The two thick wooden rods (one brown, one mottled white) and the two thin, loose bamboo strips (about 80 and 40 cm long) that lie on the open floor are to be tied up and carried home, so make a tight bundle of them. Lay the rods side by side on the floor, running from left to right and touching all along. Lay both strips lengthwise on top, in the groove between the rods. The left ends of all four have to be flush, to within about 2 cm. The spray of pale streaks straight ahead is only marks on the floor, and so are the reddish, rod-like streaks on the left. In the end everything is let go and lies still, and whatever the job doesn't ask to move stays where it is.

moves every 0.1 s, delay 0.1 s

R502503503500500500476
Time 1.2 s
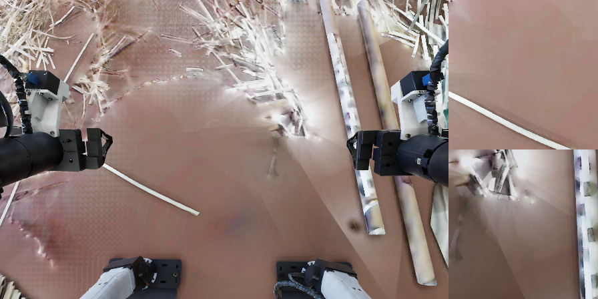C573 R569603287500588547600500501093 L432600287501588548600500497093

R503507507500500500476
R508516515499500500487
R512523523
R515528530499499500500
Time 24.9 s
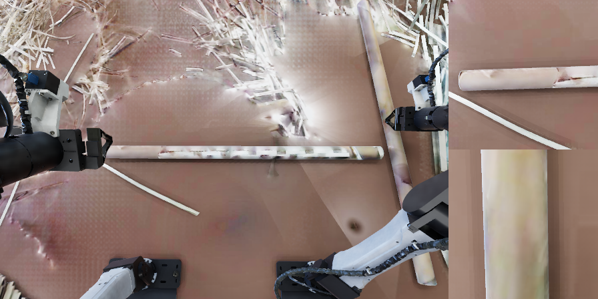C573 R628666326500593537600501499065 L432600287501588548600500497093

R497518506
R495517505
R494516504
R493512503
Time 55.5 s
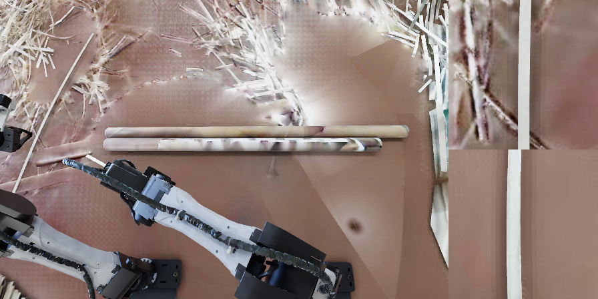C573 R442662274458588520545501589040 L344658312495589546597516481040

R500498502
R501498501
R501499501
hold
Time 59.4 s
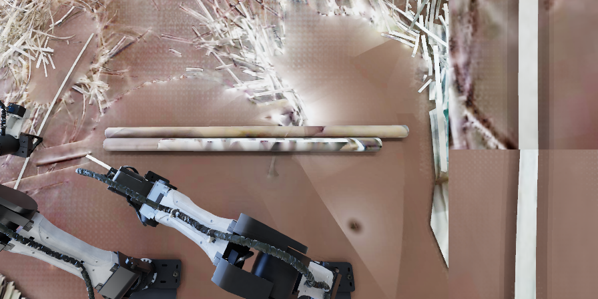C573 R437674275454586521543501590034 L341673313496588547597515480030

R504506498
R502503499
hold
hold
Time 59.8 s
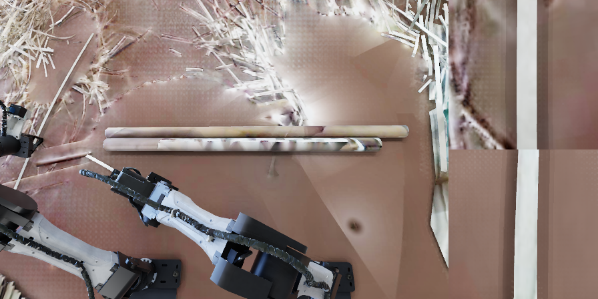C573 R439676274456587521543501590034 L341674313496588548597515480030

hold
R500500500500500500494 L500499500500500500494
R500500500500500500494 L500499500500500500494
R500500500500500500488 L500499500500500500488
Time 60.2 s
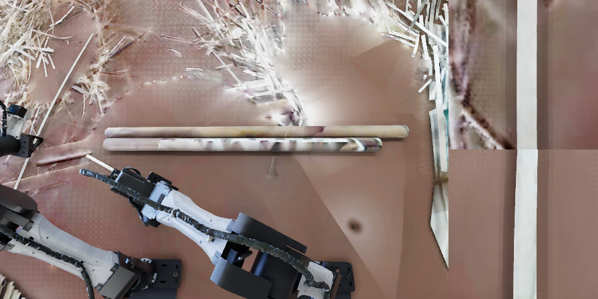C573 R439676274456587521544501590030 L341674313496588548597515480026

R500500500500500500488 L500499500500500500488
R500500500500500500488 L500499500500500500488
R500500500500500500489 L500499500500500500491
R500500500500500500491 L500499500500500500493
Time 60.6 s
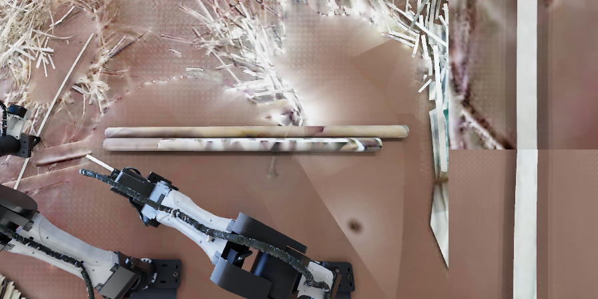C573 R439676274456587521544501590013 L341674313496588548597515480010

R500500500500500500493 L500499500500500500494
R500500500500500500494 L500499500500500500495
R500500500500500500495 L500499500500500500495
R500500500500500500504 L500499500500500500504
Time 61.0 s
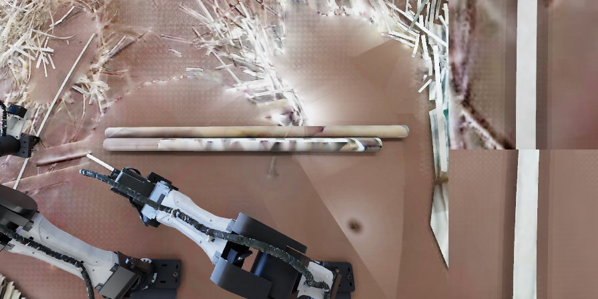C573 R439676274456587521544501590010 L341674313496588548597515480008

R500496501 L500495500
R501492501 L501492500
R501483502 L502482500
R501473503 L502472501
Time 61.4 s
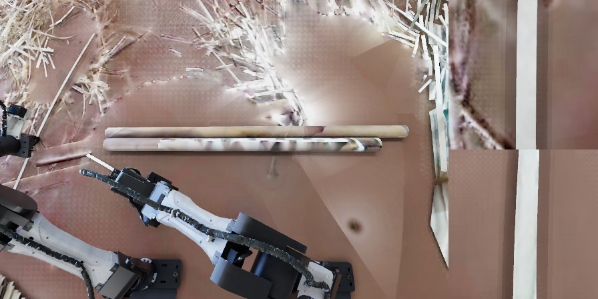C573 R439676274456587521544501590010 L341674313497588548597515480008

R502460504500499500500 L503459501500501501500
R503448506 L503448502
R505443511501497501500 L507446502501503503500
R507441514502494503500 L512447502502504503500
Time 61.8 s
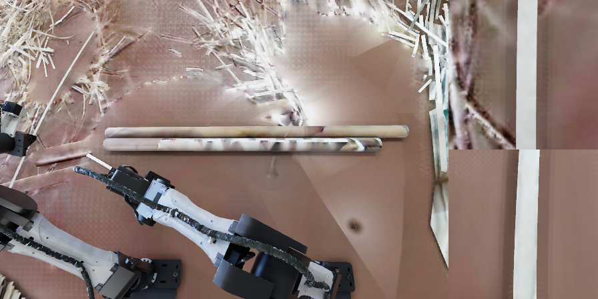C573 R439672274458589519544501590010 L342668313499589546597512479008

R513450524502491503500 L519457501502505503500
R519461530501489502500 L523465502502506502500
R522469534501486502500 L530474504502508502500
R522473535501484502500 L534482505501509501500
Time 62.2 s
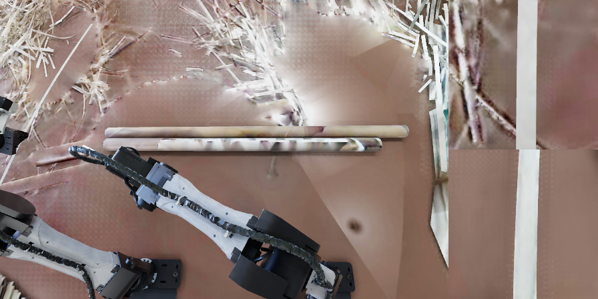C573 R443663281457589517539501592010 L345659312499588547596514476008

R521476534502482503500 L536486505501510501500
R519478533502481503500 L533485506502510502500
R519483531501480502500 L531483506503510503500
R519488531500480501500 L530482507504510504500
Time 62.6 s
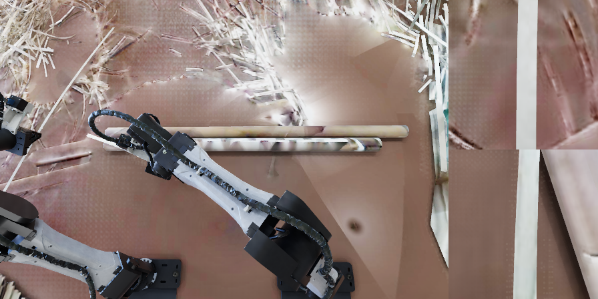C573 R450658294454588513529501596010 L356659311505589544594510468008

R521494530499480501500 L530482508504510504500
R523496528498480500500 L531482508504509504500
R521500524498481500500 L530483508504509504500
R519503520498482501500 L531484507504509503500
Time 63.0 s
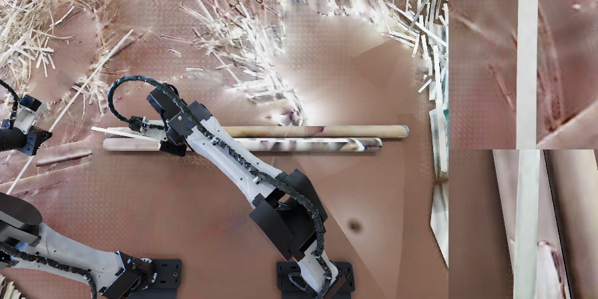C573 R456658307452588507515500599010 L366657312509589544591511460008

R515508511498485501500 L530484507504510503500
R511511505498487501500 L531485506504510503500
R506508501498490501500 L531486506504509503500
R502504500499493502500 L532486505504509503500
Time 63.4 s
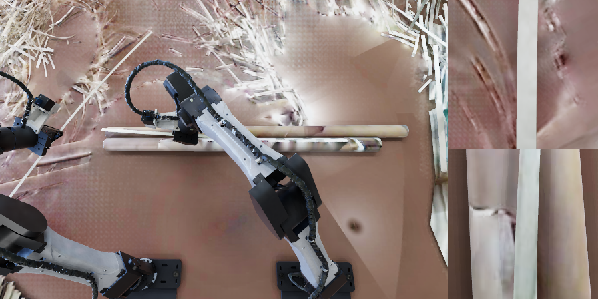C573 R461663313453588501505502600010 L375656312513589544587511452008

R500497499500495503500 L522486506504507503500
R500493500500496503500 L519486506504506503500
R501494500499497503500 L517487505504506502500
R501494499499497502500 L520489504503506502500
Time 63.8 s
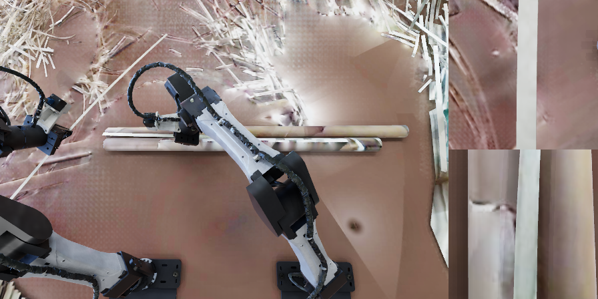C573 R461665313453588499501501600010 L382655312515589544584512446008

R501494499499498502500 L516488504503505502500
R501494499499498502500 L514488504503504502500
R502494500 L512488504503504502500
R502495500 L513489504503504501500
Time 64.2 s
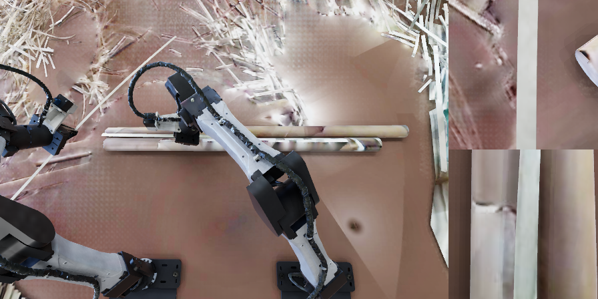C573 R461664313452588498500502600010 L386655312516589543581513443008

R500495500 L515489504503504501500
R499495500 L513489503503503501500
R498496500 L512489503503503502500
L511488504503503502500
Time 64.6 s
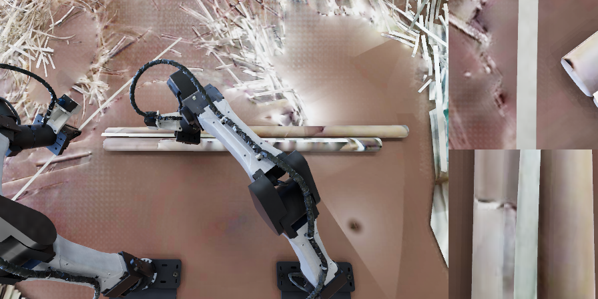C573 R461663313451587498499502600010 L388655313518589543580512441008

L509489504503503502500
L507490503503502502500
L505490503503502502500
L505490503503502501500
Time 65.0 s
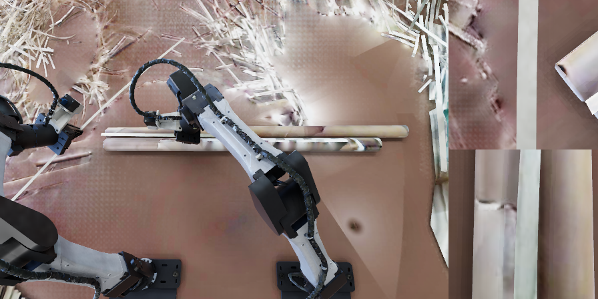C573 R461663313451587497499503600010 L390655313518589543579513440008

L504489503503502502500
L504489503503501502500
L504490503
L503494502
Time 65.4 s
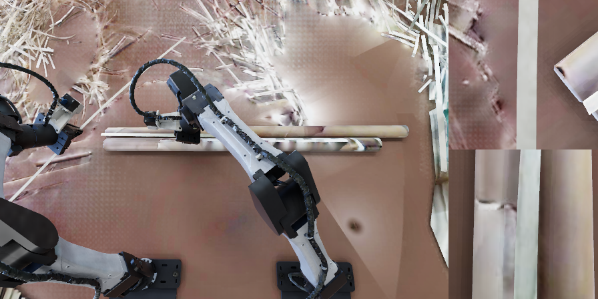C573 R461663313451587497499503600010 L390654313518588543579514440008

L501499501
L500503500
L500503500
L500502500
